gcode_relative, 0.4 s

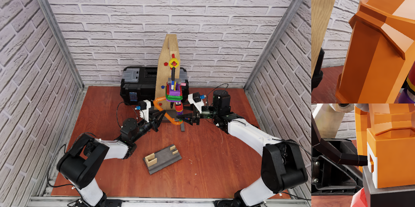R 355 -51 247, 15 98 -16, 99 -15 -1, 59. L 368 29 225, 66 -74 12, -72 -58 39, 16. Camera -116 65 887, 63 -1 -78, 1 -100 1

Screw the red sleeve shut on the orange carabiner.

T1 G91 G1 X-1.0 Y0.4 Z0.7 A0.8 B-3.1 C-15.5 S59.8
T2 G91 G1 X-0.8 Y-1.0 Z-0.2 A0.1 B0.0 C-1.4 S1.3
